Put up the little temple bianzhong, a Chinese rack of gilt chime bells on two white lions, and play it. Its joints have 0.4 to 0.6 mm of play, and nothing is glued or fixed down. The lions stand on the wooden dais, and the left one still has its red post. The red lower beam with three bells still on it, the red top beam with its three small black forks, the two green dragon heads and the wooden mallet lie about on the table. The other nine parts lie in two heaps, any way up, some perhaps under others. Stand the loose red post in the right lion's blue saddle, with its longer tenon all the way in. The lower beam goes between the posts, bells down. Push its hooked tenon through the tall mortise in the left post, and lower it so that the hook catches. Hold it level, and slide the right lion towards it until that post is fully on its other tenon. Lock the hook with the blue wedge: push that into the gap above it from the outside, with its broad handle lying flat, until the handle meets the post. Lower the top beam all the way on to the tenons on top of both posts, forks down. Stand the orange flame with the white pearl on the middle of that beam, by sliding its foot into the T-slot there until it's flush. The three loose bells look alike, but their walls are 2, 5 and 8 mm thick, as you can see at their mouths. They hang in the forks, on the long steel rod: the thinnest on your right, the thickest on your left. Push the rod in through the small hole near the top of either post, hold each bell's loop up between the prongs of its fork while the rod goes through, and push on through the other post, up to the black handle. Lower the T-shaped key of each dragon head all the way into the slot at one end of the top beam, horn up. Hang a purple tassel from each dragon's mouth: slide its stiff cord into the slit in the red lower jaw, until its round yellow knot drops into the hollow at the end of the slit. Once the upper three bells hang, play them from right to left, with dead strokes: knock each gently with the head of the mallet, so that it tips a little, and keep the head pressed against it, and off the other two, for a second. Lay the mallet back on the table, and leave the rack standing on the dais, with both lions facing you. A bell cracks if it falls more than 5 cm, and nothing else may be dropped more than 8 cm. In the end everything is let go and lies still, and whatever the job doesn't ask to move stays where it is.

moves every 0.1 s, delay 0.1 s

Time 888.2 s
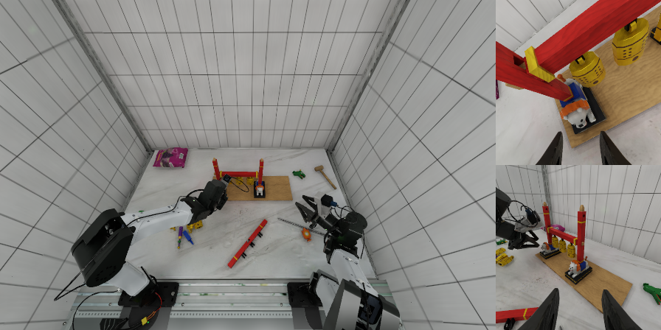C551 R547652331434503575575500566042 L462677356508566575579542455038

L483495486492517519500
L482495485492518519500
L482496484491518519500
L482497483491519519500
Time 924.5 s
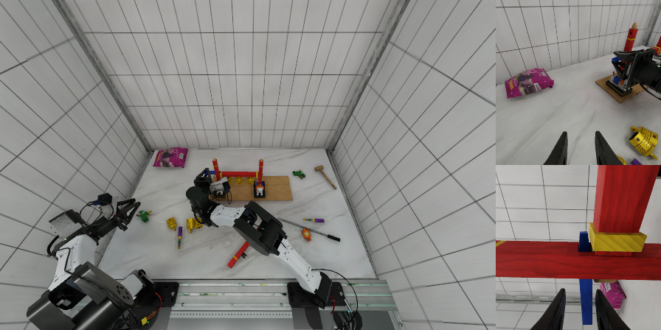C551 R450661375503501600500600499029 L391652331549521585586500450029

hold
R498500485
R497500470500499500500
R498500471
R500498474497496495500
R504496482495494491500
R509501491491492486500
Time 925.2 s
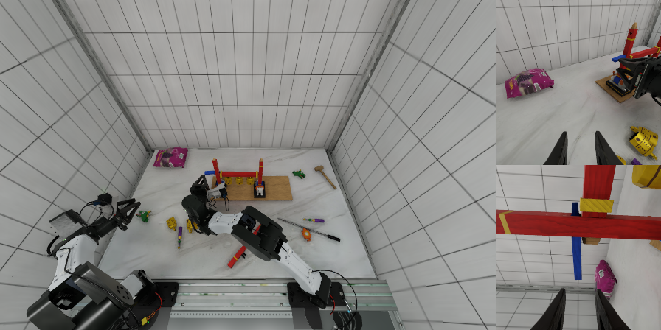C551 R447662365496505600507600495029 L391652331549521585586500450029

R509506498488490483500
R508516500486489480507
R512525501483488478507
R516531497481488478506
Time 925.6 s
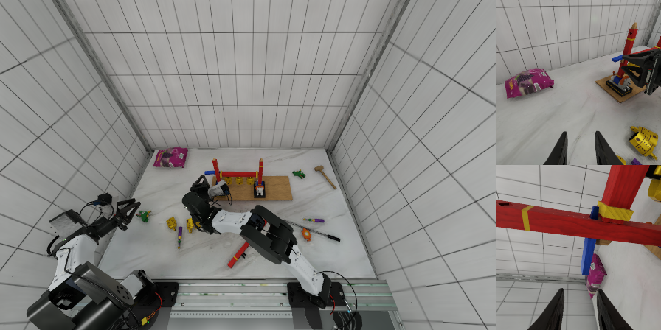C551 R448662365488515598521597487036 L391652331549521585586500450029

R518533493480488478500
R521532489479488480500
R523532486479488481500
R527534482478489481505
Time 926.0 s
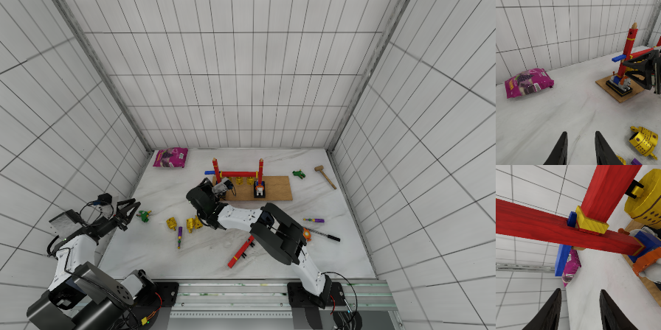C551 R452668362481536591540588474037 L391652331549521585586500450029

R531534479477490481505
R534533474476491482500
R537532471475491483500
R540531468474492484500
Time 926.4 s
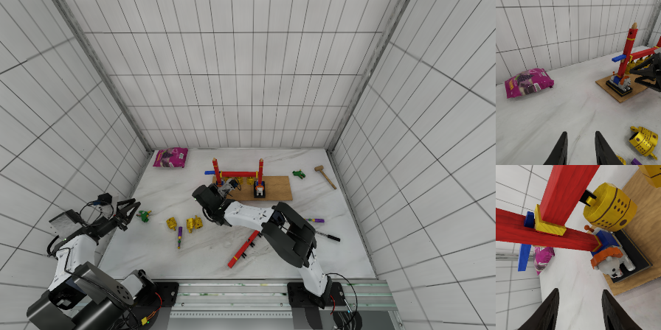C551 R461675355479560577558572461042 L391652331549521585586500450029

R542530465474493485500
R534525473480495488500
R535523470480496488500
R537522468479497489500
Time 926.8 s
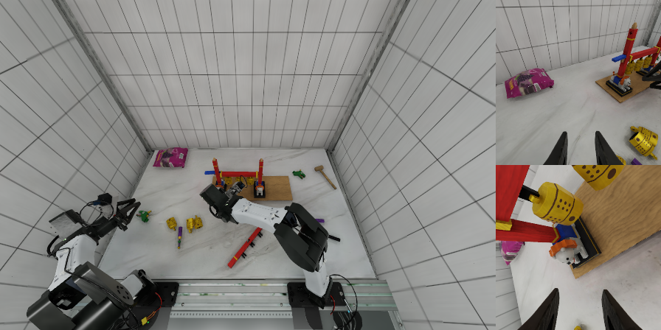C551 R468679348481574565566559453042 L391652331549521585586500450029

R535519471482498490500
R538516469481498490500
R539515466480498490500
R537514467482499491500
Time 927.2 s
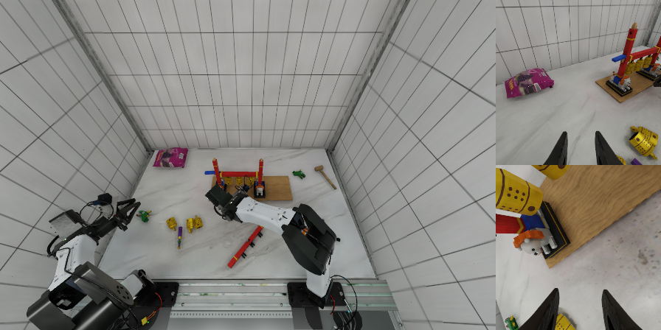C551 R476682339484586548572543446042 L391652331549521585586500450029

R539513464481499490500
R540512462480500490500
R538511463480500491500
R541509461479501491500
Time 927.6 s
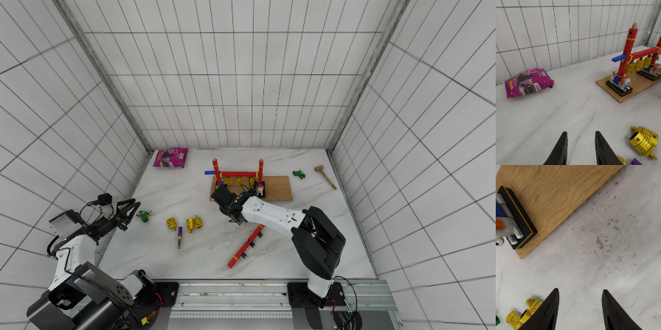C551 R483683331488593535575532442042 L391652331549521585586500450029

R541508459479501491500
R540507460480501491500
R531506469485501492500
R529505472486501492500
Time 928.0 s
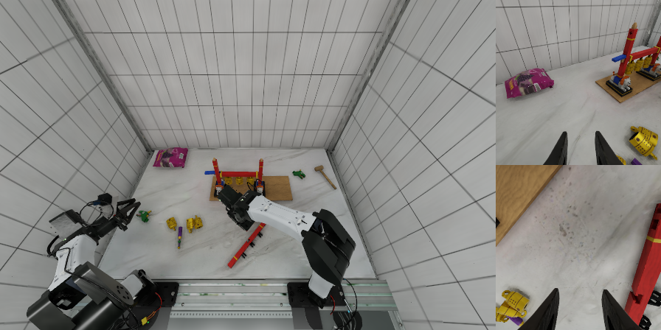C551 R491683322491598520576519438042 L391652331549521585586500450029

R527505474487502493500
R527504475488502493500
R525503478489502494500
R523504480491502494500
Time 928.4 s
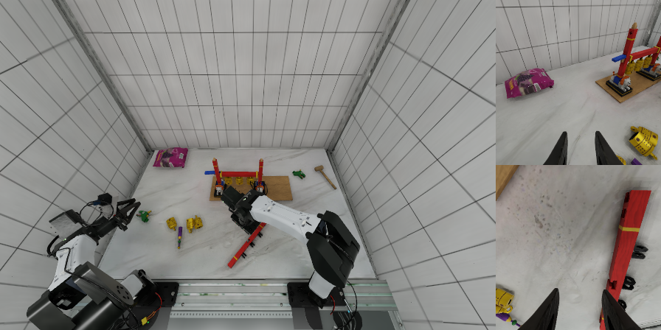C551 R494682317494599511577512437042 L391652331549521585586500450029

R521505483491502494500
R521505483492502494500
R520504485492502494500
R520503485493502494500
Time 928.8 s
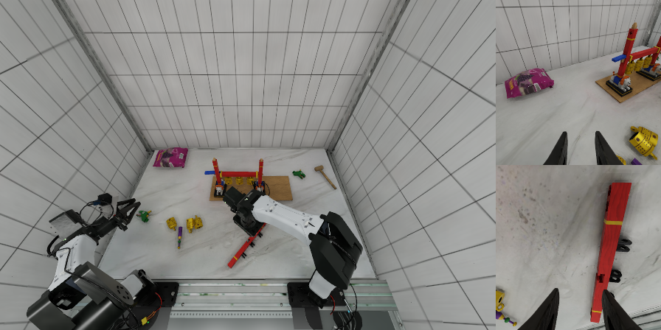C551 R496682314495600506577508437042 L391652331549521585586500450029

R519503486493502495500
R518504488495502495500
R516505490495502495500
R515505492496502495500
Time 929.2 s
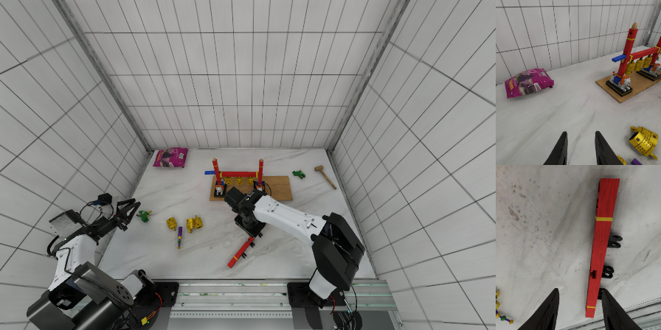C551 R498682312495600504577506436042 L391652331549521585586500450029

R514505493496502495500
R514505493497502495500
R513505494497502495500
R512505494497502496500
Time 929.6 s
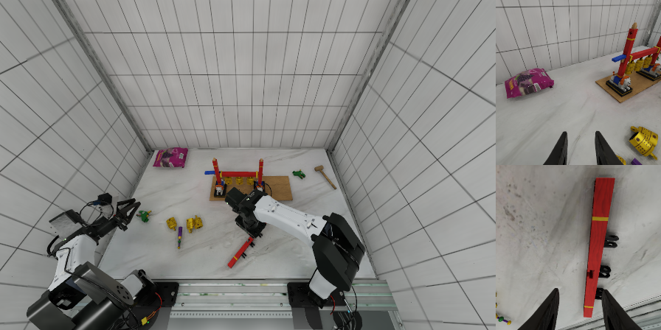C551 R499683311497600502577503436042 L391652331549521585586500450029

R508502497498502497500
R505501498
hold
hold
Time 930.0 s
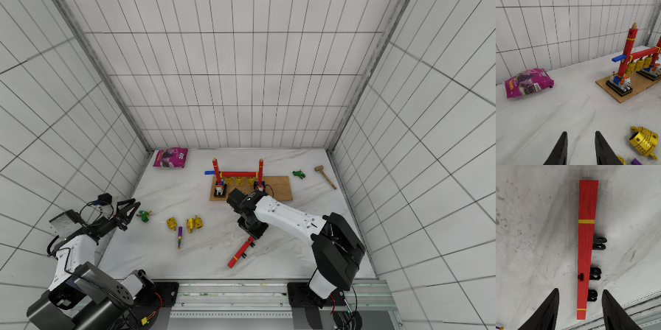C551 R501683310500600500576500435042 L391652331549521585586500450029

hold
hold
R501512501
R502522501
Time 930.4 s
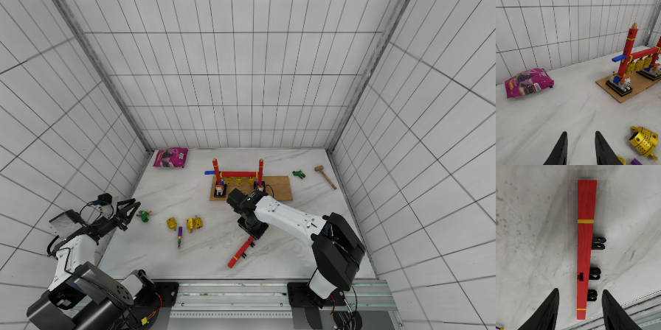C551 R502684310500600500576500435042 L391652331549521585586500450029

R500523502
R496522505
R493520508503501501500
R495520507
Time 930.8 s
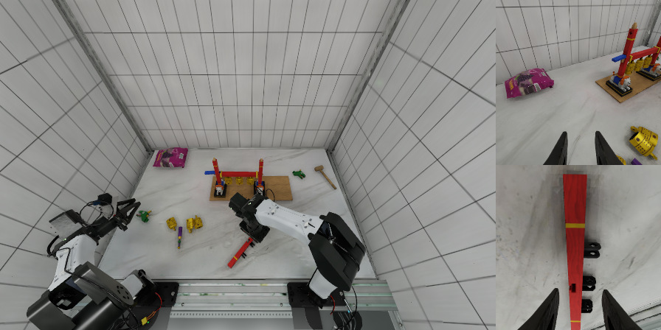C551 R503689309500600499576499435042 L391652331549521585586500450029

R495520506
R495519505
R496518505
R496515504
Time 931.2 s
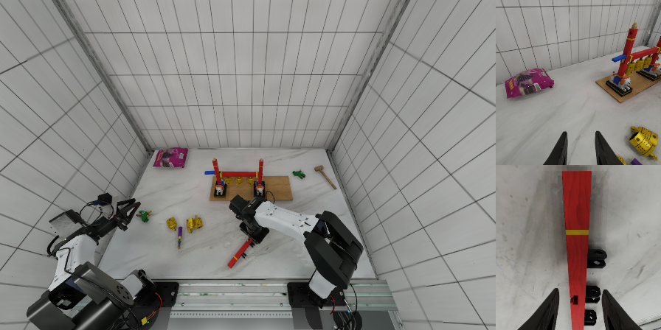C551 R503693309500600500575500434042 L391652331549521585586500450029

R496515504
R496516504
R497517503
R497516503
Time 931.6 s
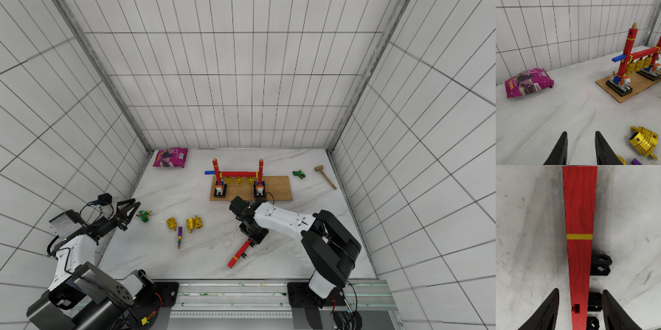C551 R502695309500600501575500434042 L391652331549521585586500450029

R497512503
R497510503
R498509503
R498509502
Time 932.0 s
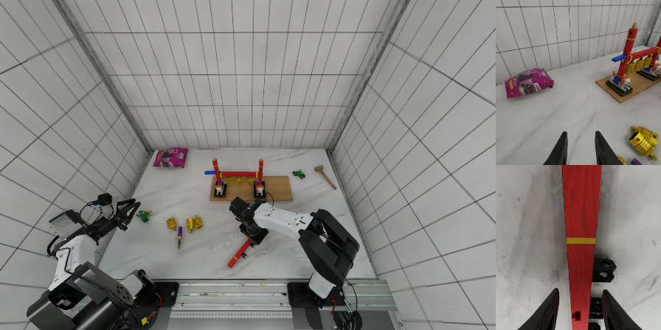C551 R502696310500600501575501434042 L391652331549521585586500450029

R498508502
R498507502
R499504501
hold
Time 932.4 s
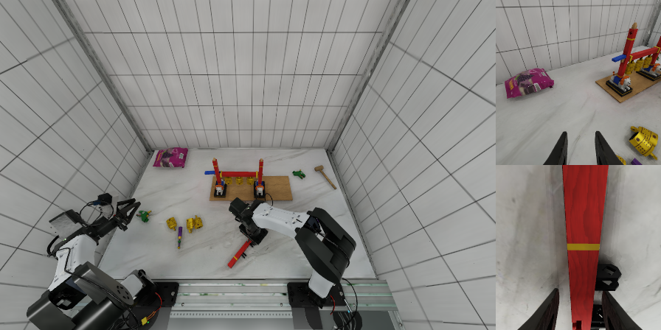C551 R502699310501600501575500434042 L391652331549521585586500450029

hold
hold
hold
hold
R500500499500499500465
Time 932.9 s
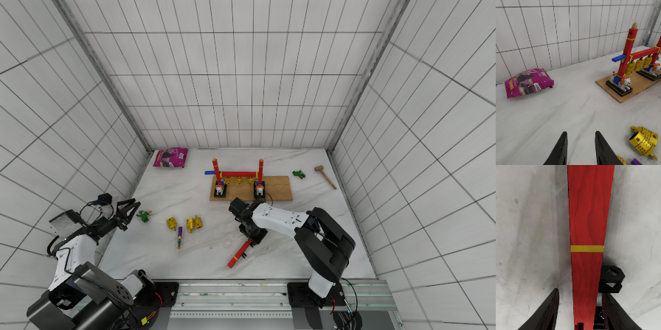C551 R502699310501600501575500434042 L391652331549521585586500450029

R500500500500499500465
R500500500500500500482
R500499500500500500490
R500499500500500500490
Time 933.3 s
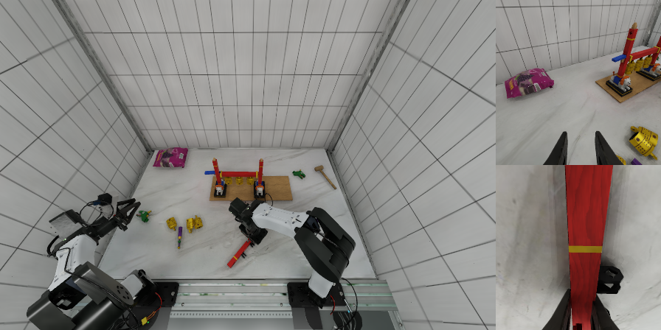C551 R502699310501600501575500434018 L391652331549521585586500450029

R500499500500500500490
R500490500
R500482500
R500468500
R498456501
R498461501
R501472500
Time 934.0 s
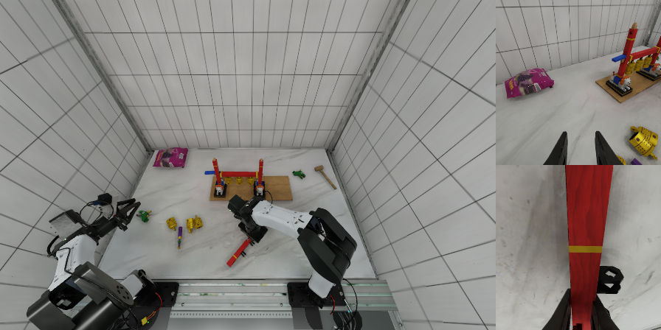C551 R501690311501600501575500434018 L391652331549521585586500450029

R504486497
R503491497
R500490499
R499491500
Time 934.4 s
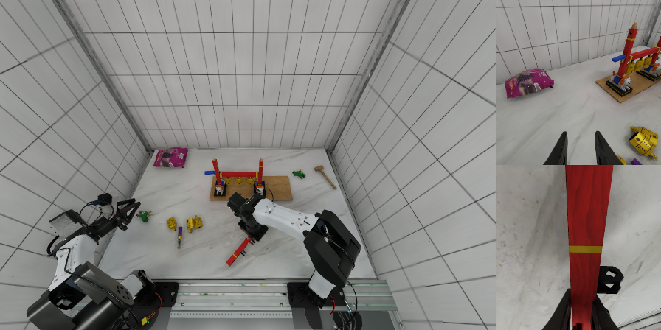C551 R502690310502600500575498434018 L391652331549521585586500450029

R499491501
R498492502
R498494502
R498497501
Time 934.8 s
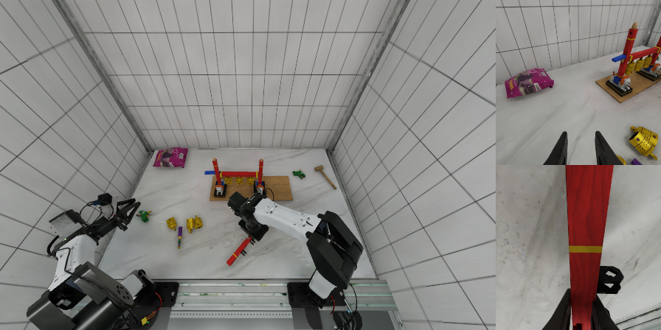C551 R502687310501600501575500434018 L391652331549521585586500450029

hold
hold
hold
R495501509505499502490 L513506505499503501500
R490500517510499504490 L526511511499505502500
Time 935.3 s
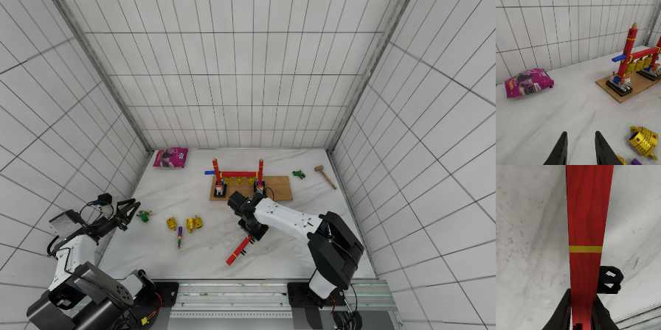C551 R502687310501600501575500434018 L391652331549521585586500450029

R486500525515499505490 L536516515498507503500
R483498530518500506490 L538512515500505503500
R483498531519500507490 L534505515503503503500
R483497530519500507490 L533502514505501502500
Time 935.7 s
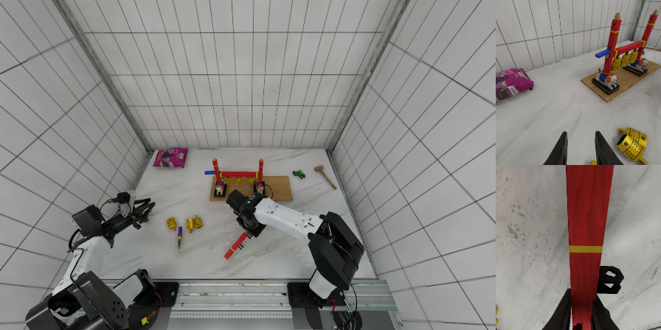C551 R498686319496598517574514435018 L408658334560524577579499438029

R484496530519501507490 L533495512507500500500
R483493531520502507490 L534490509508500497500
R483492531520502507490 L533486507510499496500
R483489530520502507490 L532481502511500493500
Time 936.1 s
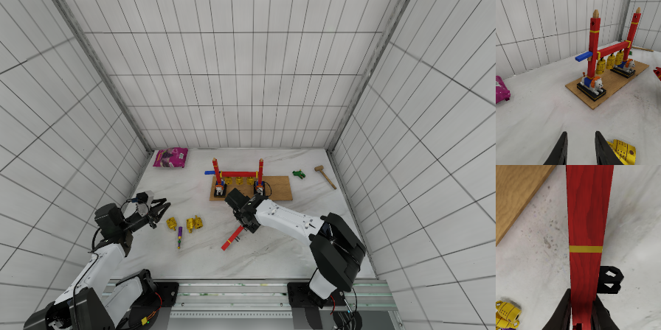C551 R495684326492594532573528437018 L422659334566519573574499433029

R483487530520503508490 L532477498512500491500
R484486530520503508490 L531474494512500489500
R483481533523505510490 L519476497511499492500
R481476535525506511490 L505480502508496494500
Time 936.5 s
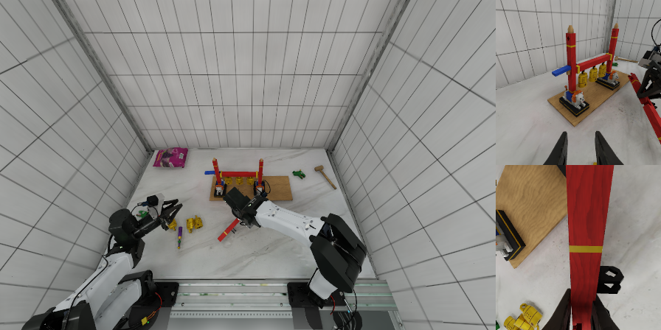C551 R491681334488587548569542441018 L433656331571508570570498429029

R481469537527507512490 L496485506506495497500
R481464537528508514490 L496491505504496498500
R484460536529509515490 L496494503503496499500
R486458534529510516490 L497496503503497499500
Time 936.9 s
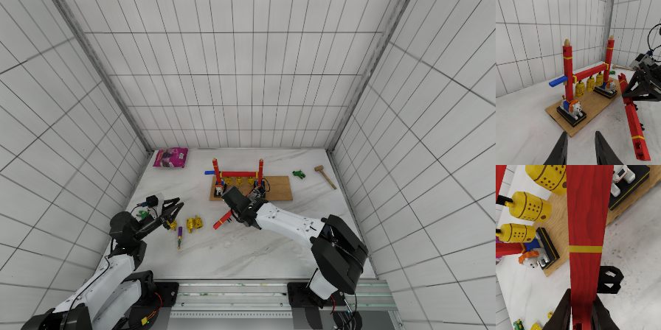C551 R488674342484575565562558448018 L432653332570505572572498430029

R488455531528511516490 L497497502502497500500
R490452529528511517490 L498498501
R493449525528512518490
R496447523527513519490
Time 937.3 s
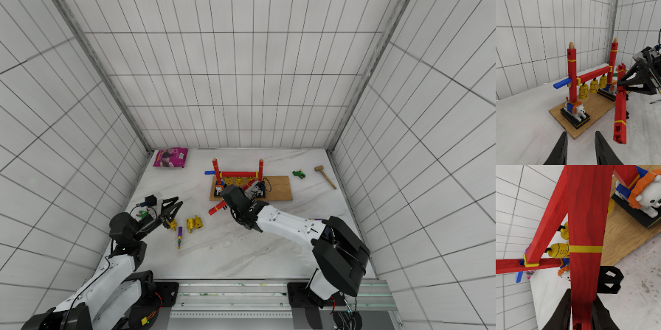C551 R485663350484554583549577460018 L431653333567504574574499432029

R499446519527513520490
R501445516526513521490
R506446512525514522490
R508445510524514522490
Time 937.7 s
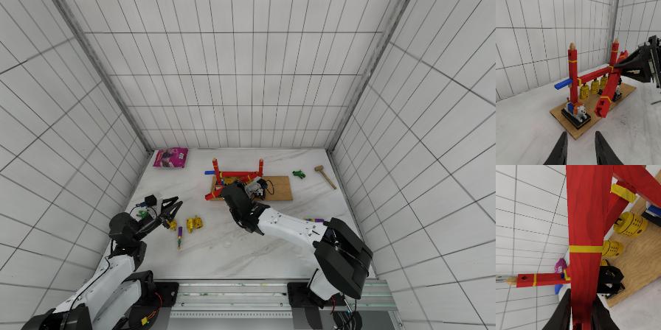C551 R486652355488535593536589471018 L431652333567503574574500433029

R506457506519511518490
R508461503517510518490
R508466500516509517490
R509467499515509516490
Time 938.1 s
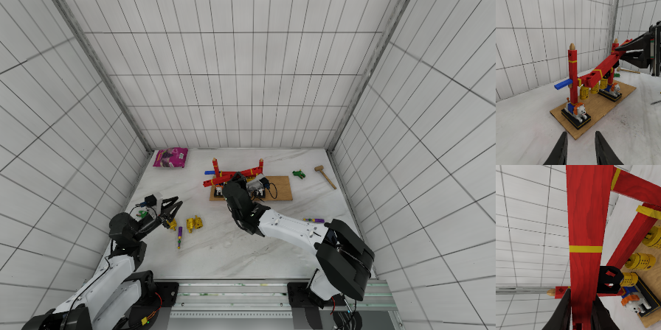C551 R488643356494520598522596482018 L431652333567503574574500433029

R507472499512506514490
R507475498511505513490
R507478497510505512490
R506480497509505512490
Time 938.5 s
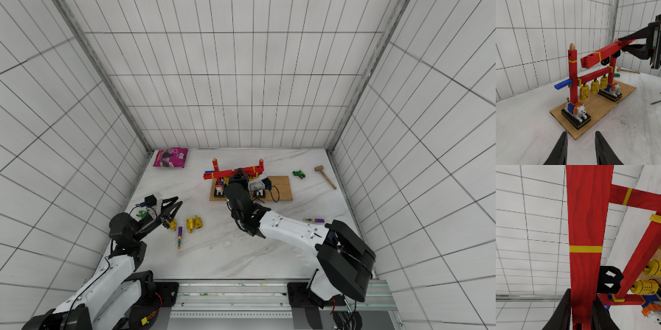C551 R490637357500511599513599489018 L431652333567504574574499433029

R505482497509504511490
R505482496508503511490
R505483496508503511490
R505484496508503510490
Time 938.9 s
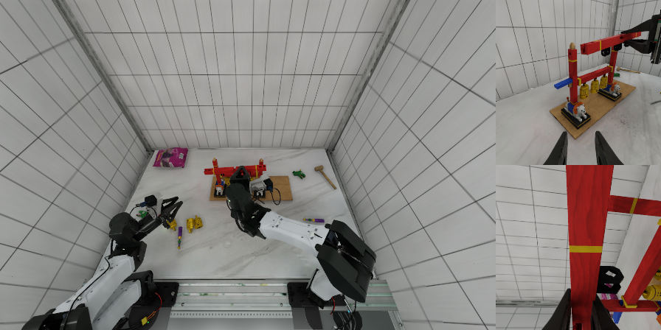C551 R492633357503507600507600493018 L431653333567504574574499433029

R504486496507502509490
R502490496506501507490
R501492496505500506490
R500493496504499505490
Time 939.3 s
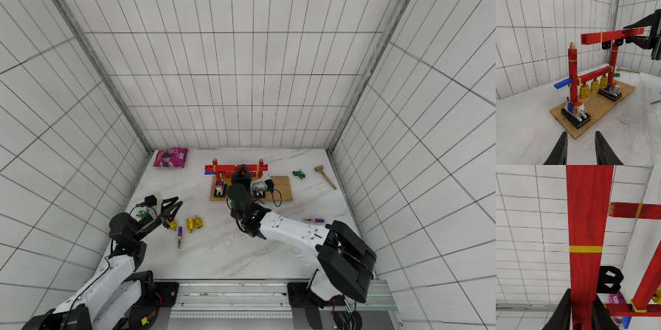C551 R493632356505504600504600496018 L431653333567504574574499433029

R499494497504499505490
R499494497503499504490
R499495497503499504490
R499495498503499503490
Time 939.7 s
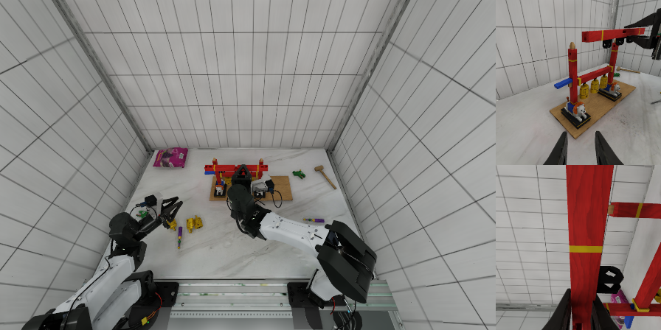C551 R493631356505502600501600498018 L431653333567504574574499433029

R500496499502499502490
R499497500
hold
hold
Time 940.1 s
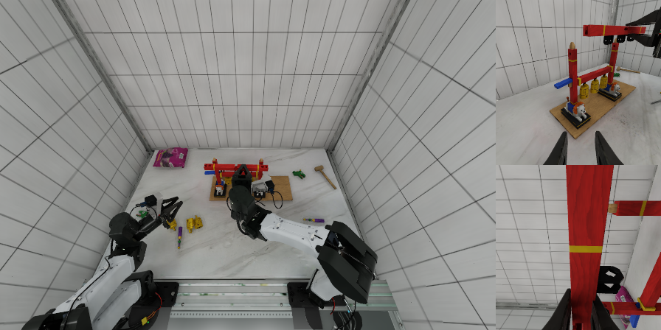C551 R493630356504501600499600499018 L431653333567504574574499433029

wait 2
R500500509
R501500517
R501499524
R500499529
R497503530
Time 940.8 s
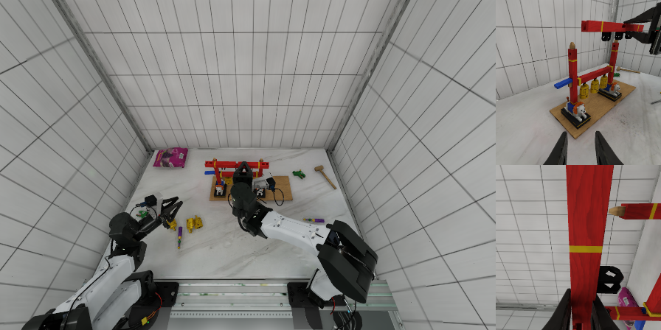C551 R494628360505499600498600501018 L431653333567504574574499433029

R495508529498499497490
R496510522497499497490
R496509521498499497490
R497508520498500498490
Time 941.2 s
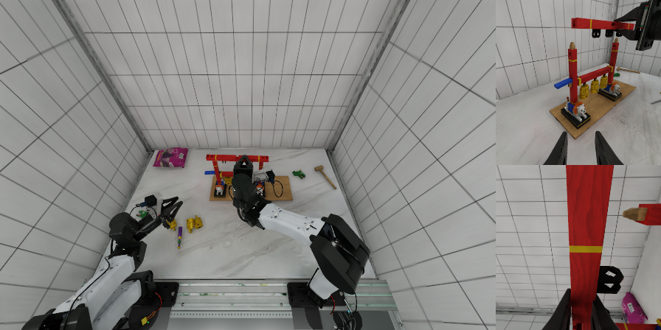C551 R494628366504499600498600501018 L431653333567504574574499433029

R497507521
R498508517
R498510515498500498490
R498512514497500498490
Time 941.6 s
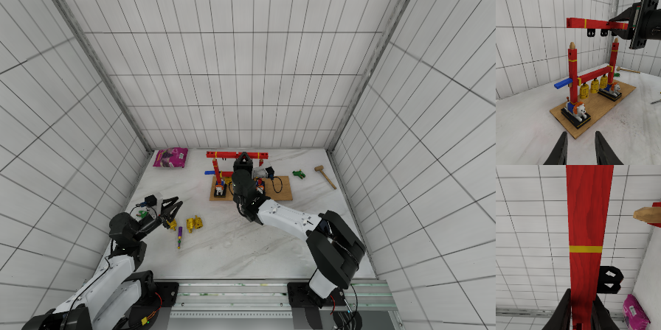C551 R494628369504499600498600501018 L431653333567504574574499433029

R498514515497500498490
R498515513498500498490
R498516512
R498514510
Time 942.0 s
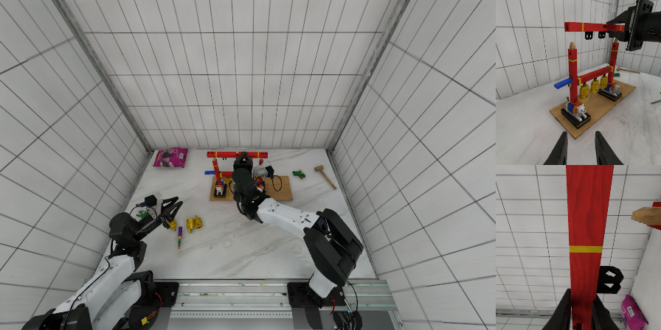C551 R493630371503500600499600500018 L431653333567504574574499433029

R499511508
R500508507
R501508507
R501508507
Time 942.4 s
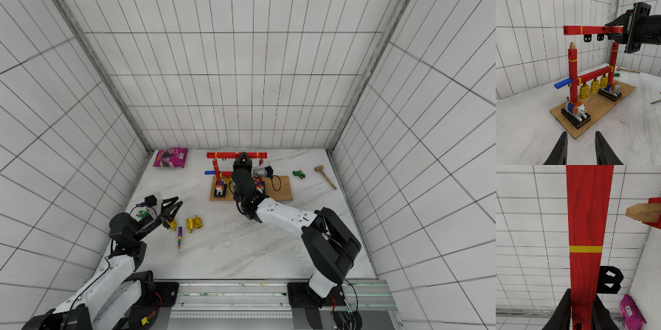C551 R493630371503500600499600500018 L431653333567504574574499433029

R501509507
R500508506
R499505504
R499500502
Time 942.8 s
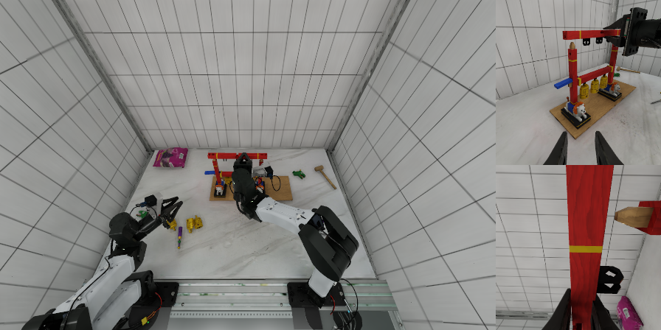C551 R493633373504502600501600498018 L431653333567504574574499433029

R500496501
R500496501
R500496501
R500498500
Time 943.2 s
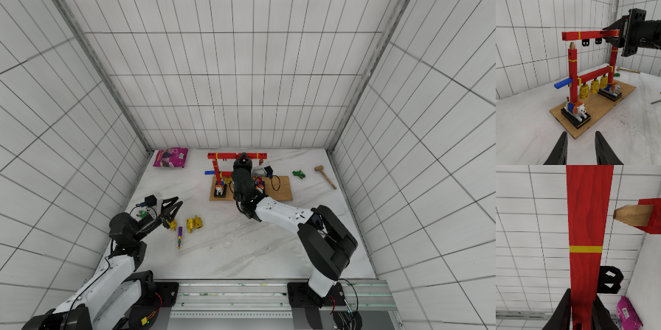C551 R493632373504501600500600499018 L431653333567504574574499433029

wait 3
R500502500
R500503500
R500504500
R500505500
R500506500
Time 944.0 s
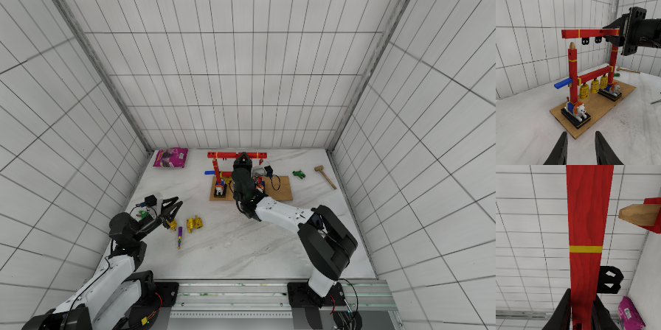C551 R493632373504500600499600500018 L431653333567504574574499433029

R500507500
R500507500
R501508500
R501509500
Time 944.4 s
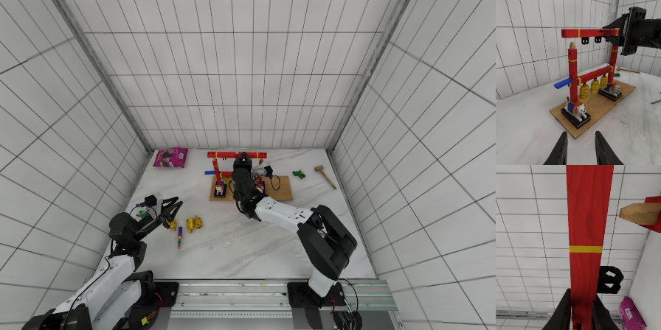C551 R493632373504500600499600500018 L431653333567504574574499433029

R501510499
R501511499
R501512499
R501513499
